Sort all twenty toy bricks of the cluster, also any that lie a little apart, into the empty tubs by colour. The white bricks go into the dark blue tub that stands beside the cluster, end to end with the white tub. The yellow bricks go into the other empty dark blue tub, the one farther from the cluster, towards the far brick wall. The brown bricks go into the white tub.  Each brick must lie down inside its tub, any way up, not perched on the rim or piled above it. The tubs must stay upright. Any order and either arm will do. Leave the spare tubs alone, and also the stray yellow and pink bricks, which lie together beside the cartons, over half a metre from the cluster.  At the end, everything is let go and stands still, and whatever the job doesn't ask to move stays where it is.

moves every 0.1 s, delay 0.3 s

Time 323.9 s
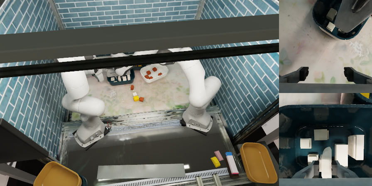C554 R455787499500600497599501516022e546673455 L409771486500600500568500427076e419633411

R490505506504499500514
R492502505504499500514
R494497504503499500510
R497491503503499500500
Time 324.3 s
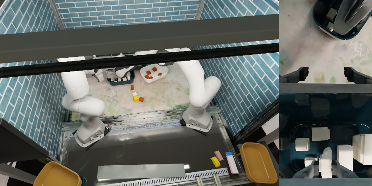C554 R455789499499600497599501516026e545675455 L409771486500600500568500427076e419633411

R497481503503499500500
R497473503503499500500
R498460501503495499500
R500451499503492498500
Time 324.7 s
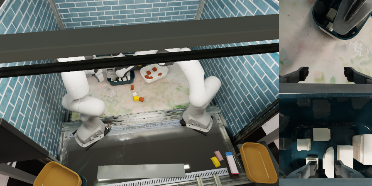C554 R454788500499600498599502516036e546674455 L409771486500600500568500427076e419633411

R515457489506475497508
R530468479509460497508
R550484468513445497506
R561494461516437499500
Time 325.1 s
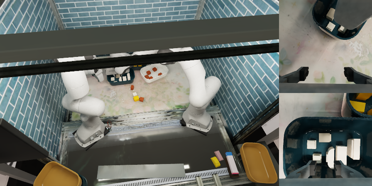C554 R453775500498600500597502525038e549667452 L409771486500600500568500427076e419633411

R567501457516434503500
R568503456514434505500
R557510463511448505500e529470485
R545517471508461504500e515484491
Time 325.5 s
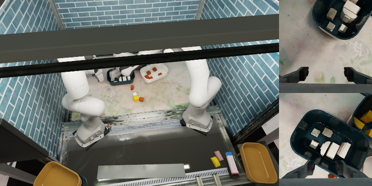C554 R466772491495599513566494575043e557656448 L409771486500600500568500427076e419633411

R527520482505477503500
R513521490504487502500
R501515496503493501500
R494509499502496501500
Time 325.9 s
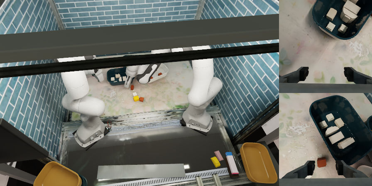C554 R483776481484597516527489596043e564648445 L409771486500600500568500427076e419633411

R490506499502497501500
R490505501502498501500
R491505501
R491505502
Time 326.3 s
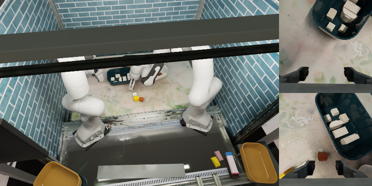C554 R485779480483597516523488597043e564648444 L409771486500600500568500427076e419633411

R491505502
R492505502
R493504503
R496503502
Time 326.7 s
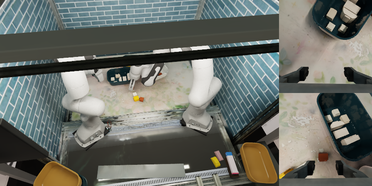C554 R485779480483597517521487597043e563648444 L409771486500600500568500427076e419633411

R498501502
hold
hold
R501498499
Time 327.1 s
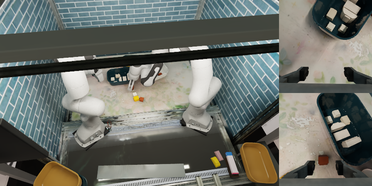C554 R483780480482597517522487597043e562649445 L409771486500600500568500427076e419633411

R502498499
R502498499
R502498499
R502498499
R502498499
R502498499
R501504500
R500510501
R500517501
R499524500
R498528499
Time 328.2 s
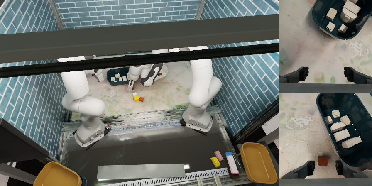C554 R483781481482597518522486597043e561650445 L409771486500600500568500427076e419633411

R497529499
R495527501
R494524502
R494518503
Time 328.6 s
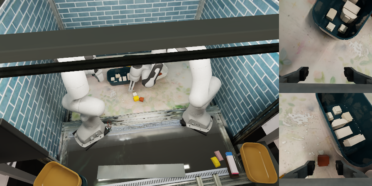C554 R484786480482597517522487597043e559652446 L409771486500600500568500427076e419633411

R494514503
R495510503
R495507503
R495506503500500500495
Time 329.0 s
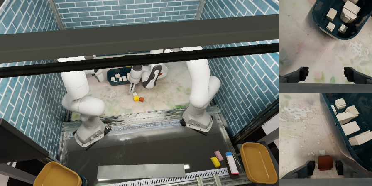C554 R484791480483597517522487597043e556655446 L409771486500600500568500427076e419633411

R495506503500500500495
R495506503500500500494
R496506503
R496506502
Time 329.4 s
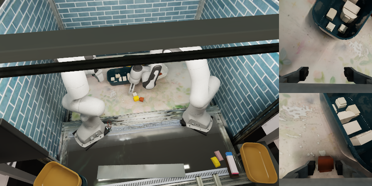C554 R484791480482597517522487597034e555656447 L409771486500600500568500427076e419633411

R497505502
R498503501
hold
hold
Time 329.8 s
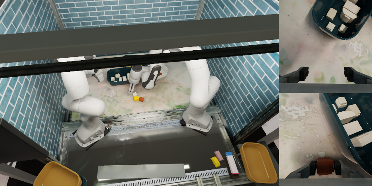C554 R483792480482597517522487597036e554657447 L409771486500600500568500427076e419633411

R501497500500500500495
R502496499500500500495
R504492498500500500491 L502500500500500500495
R505487497500500500495 L504499500500499500495
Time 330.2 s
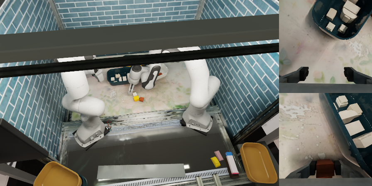C554 R483793481482597517522487597033e554657447 L409771486500600500568500427076e419633411

R506478496500500500495 L513498497500495500491
R507468496500500500495 L522498494500491500491
R510452496499500500506 L537498490500486500495
R514440496 L548498487500482500500
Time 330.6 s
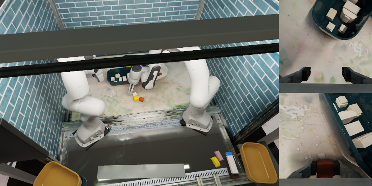C554 R482792481482597517522487597032e555656447 L410771486500600500569500428067e420633411

R527438505499496497500 L563499482501476500496
R539440512498493495500 L573500479501472500493
R558458525497487493500 L579505478501469500500
R571475535496483492500 L581508479501467499507
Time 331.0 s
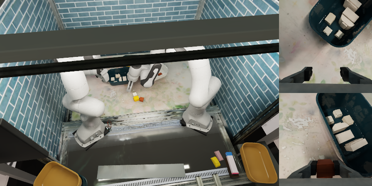C554 R480780481479596517522488597032e562651446 L423770482499600499581500442058e422632408

R580491540495480492500 L580515480501467500500
R582500541495479492500 L580521480501466500500
R580504539495478492500 L579528481501466500500
R576504537495478491500 L580534481501465500500
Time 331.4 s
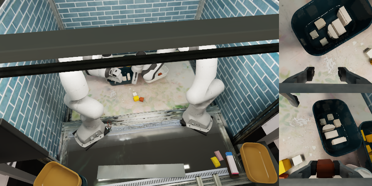C554 R495770493482598513507488599032e576644447 L448771475499600499596501472051e427632406

R572504536494478491500 L579538485500466500500
R569503536494478492500 L580539488499467500500
R566503538494478493500e526502509 L565539496499473500500
R564503542494478493500e524505511 L550538501500479500500
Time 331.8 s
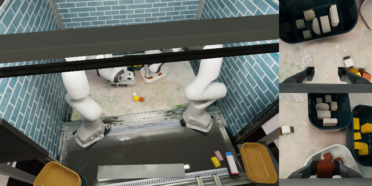C554 R519771509489599507485491598032e588643452 L472775465499600501600501507051e436634407

R558504541494479493500 L528533506500487500500
R554505540494480494500 L513527509500492500500
R537505529495485496500 L506519510500496499500
R524505520496489497500 L505513510500497499500
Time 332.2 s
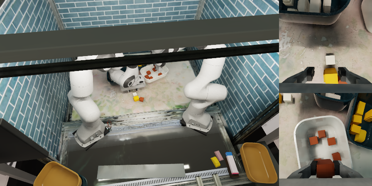C554 R540771523496600504464495593032e596644454 L488783461499600500596501529051e447638410

R511504508496492498500 L505510509
R504503500497494498500 L505510509
R502501497497496499500 L505510508
R502500496497496499500 L504510507
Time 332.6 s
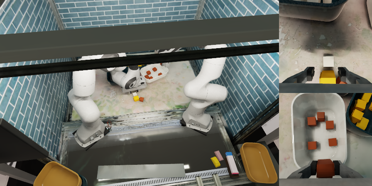C554 R549772532499600502455498589032e599646457 L489785461498600500595502531051e450641412

R503500496498496499500 L503509505
R503500496498496499500 L502507503
R502499497498497499500 L501503502
R502499498
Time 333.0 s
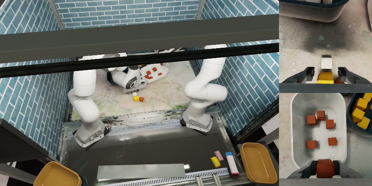C554 R549773532499600501453499588032e600646458 L490787463499600500594501533051e452642414

R502499499 L499497501
L499496500
L499496499
L499496498
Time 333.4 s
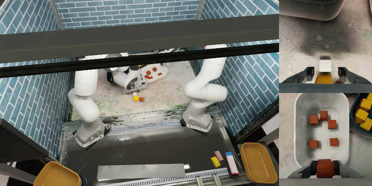C554 R550772532500600499451501587032e600646458 L490788464499600500595501532051e454643415

L499496498
L499496498
L499496498
L499497498
L499497498
L498498498
L497499497
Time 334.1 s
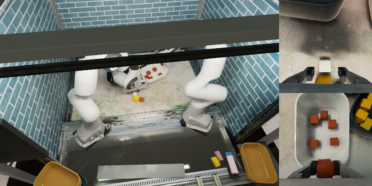C554 R550772532500600499451501587032e600646458 L490788464499600500595501532051e453643415

L497500497
L497500497
L498500498
hold
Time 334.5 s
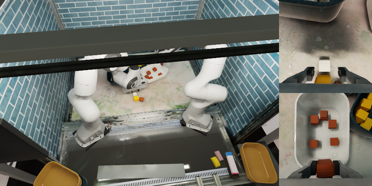C554 R550773532500600499451501587032e600646458 L490787464499600500595500532051e453643415

hold
hold
hold
R498509503 L501506502
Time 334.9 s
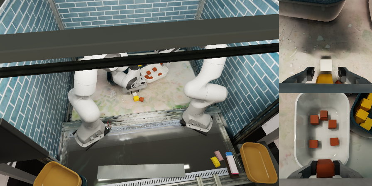C554 R550773532500600499451501587032e600647459 L490787463499600500595501532051e453643414

R497518507 L502511503
R497528507 L502517503
R496534508 L502523503
R495537508 L501527503
R494536507 L502529504
R495531507 L503526505
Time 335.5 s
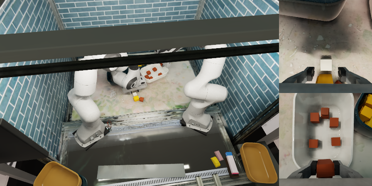C554 R550778532501600498450502586032e600649462 L489788463499600499595501533051e453643415

R495526507502502501500 L504523506
R496518507502502501500 L506518507
R497512507502502501500 L506514508
R497506507502502500500 L507512508
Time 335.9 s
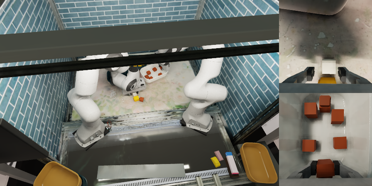C554 R550788531501600497450503586032e600654467 L488793462499600499595502533051e455645417

R497502507503502500500 L507511509
R497500507503502500514 L507511508501500499495
R496500506503502500512 L506511508501500499495
R497500506503502500507 L505511507501500500491
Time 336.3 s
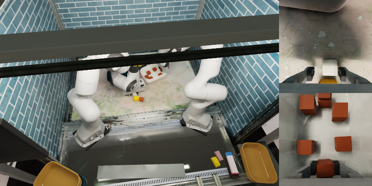C554 R550791531500600497450503586032e599657469 L488793462499600499595502533051e456646418

R497500506502502500500 L503509505
R498500505 L502506503501500500495
R499500504 L501502501
R499500502
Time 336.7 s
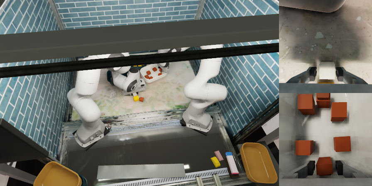C554 R550791532500600498451502587041e599657469 L489796463499600499594501533041e457648420

L500497499
L500497499
L500497499
R501495497 L500497498500500500495
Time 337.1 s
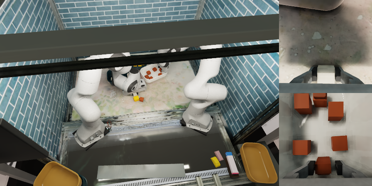C554 R549791533501600499451501587041e598657469 L490797464500600500595500533033e458649421

R502488495 L499496498500500500495
R502478495 L498491496500500500495
R502468494 L496485494500500500491
R500453491500501501500 L495475493500500500495
R500441486499502500500 L494466492500500501495
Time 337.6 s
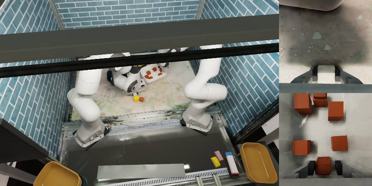C554 R549790533501600499451501587041e598656469 L490797464500600500595500533031e458649421

R492449467498506499511 L491452492499500501495
R485460450498510498511 L489441493499500501506
R477477429497515498506 L482440508499501501500
R472488415497518498500 L475444523499503501500
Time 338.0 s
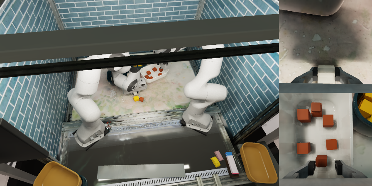C554 R545779534498600501455498589046e598651464 L490792465500600501595500532031e455645417

R469493409498520498500 L465461544499504501500
R469494409499520498500 L458478559499506502500
R470494411500521498500 L454492570499507502500
R472494414500521498500 L454500574499508503500
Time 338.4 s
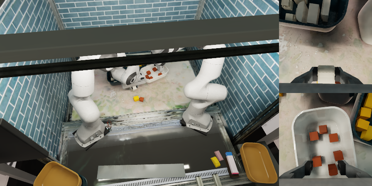C554 R534775515498600499470500595052e593644455 L487776471501600501595499531031e447639412

R473496416501521498500 L456507576499508503500
R473499418501521498500e476485460 L459512576498508503500
R472506419501522499500 L464515572498507503500
R472512421501522499500 L467516568497506502500
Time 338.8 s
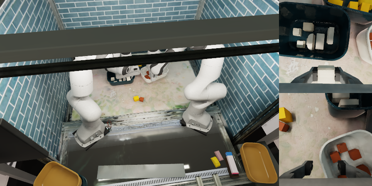C554 R521776490499600499491501600052e585641447 L473772492501600502597498524031e442640417

R474517424501521499500 L478514552497504502500
R476521428501519499500 L486511537497503501500
R483523444500515499500 L495508520
R490525459499511499500 L500504508
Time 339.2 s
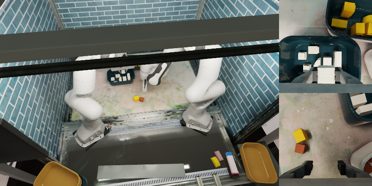C554 R509779465499600499514501599052e576640440 L461775512500600502598500518031e442645427

R499521479499506499500 L501502502
R504516494499503499500
R505510502 L498500500
R504505504 L497500500
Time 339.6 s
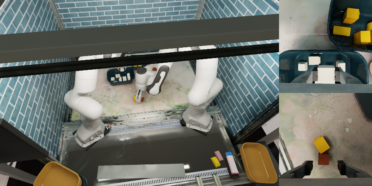C554 R503785449499600500527500596052e569642438 L461777517499600501599500517031e443649431

R502502502 L497500501
L498500501
R502501500
R502501500
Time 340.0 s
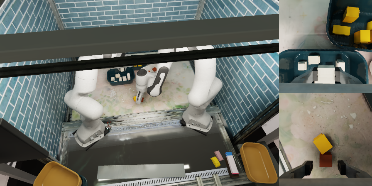C554 R504787449499600499528501596052e567643439 L460777517499600500599501517031e443649431

R502501500
R502501500
R502501500
hold
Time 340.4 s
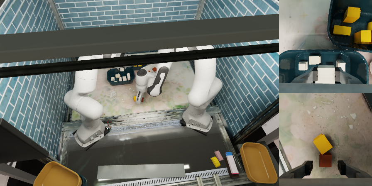C554 R504787449499600499528501596052e566643439 L460777517500600499599501517031e442649432

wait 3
R500504501 L501508504
R499509502500501500500 L502517507
R498514501 L502527507
R497518500 L502533506
R495518498 L501534505
R494517497 L500531503
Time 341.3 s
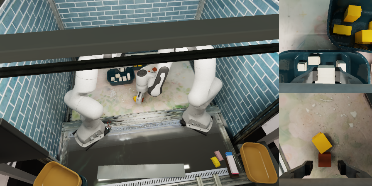C554 R505789450500600500528500596052e565644440 L461780517499600499599501517031e443651434

R494512497 L500522502
R494508498 L500514502
R494504499 L501506502
R494501499 L501501502
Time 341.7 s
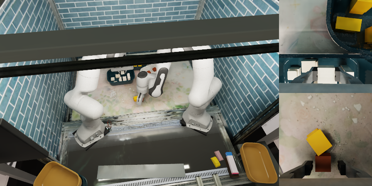C554 R506794450500600499529501596052e563647442 L460790518499600498599502517031e445656438

R494500499501500501495 L501499502502500499514
R494500499501500501495 L501499502502500499514
R495500498501500501491 L501499502502500499511
R496500499501500500492 L501499502
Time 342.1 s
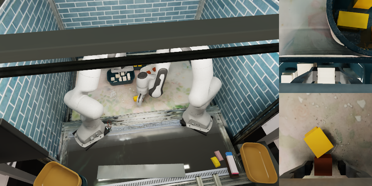C554 R505795450500600499529501596049e561648442 L460791518499600498599502517033e446657439

R498500499500500500495
hold
hold
hold
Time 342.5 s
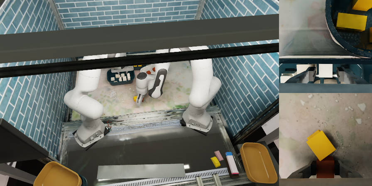C554 R504795449499600500529501596037e560648441 L461791518499600499599501517044e446657439

L499500498
L499500498
R502499501500500500495 L499500498
R502498501500500500495 L499500498
R504493500500500500491 L499500498
R506488499500500500491 L499500498
